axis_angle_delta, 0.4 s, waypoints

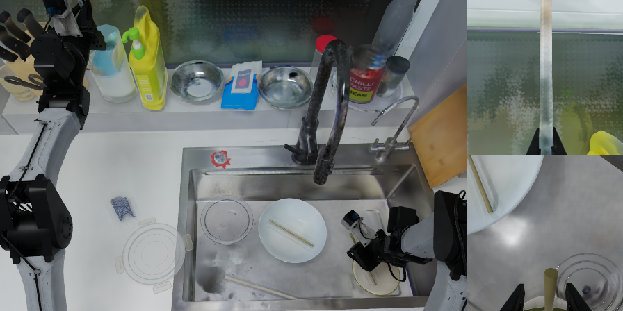R 330 -342 -135, 32 26 -91, 60 -80 -2, 42. L 705 324 374, 96 -8 27, -8 -100 0, 9. Camera -1 0 858, 54 0 -84, 0 -100 0

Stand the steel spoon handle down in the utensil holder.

right position: 0.6 -0.2 -0.1; rotation: -0.62 -0.41 -0.67 1.6; gripper: 2.0
left position: 0.4 -0.2 -1.8; rotation: -0.11 0.94 0.32 1.5; gripper: 0.0
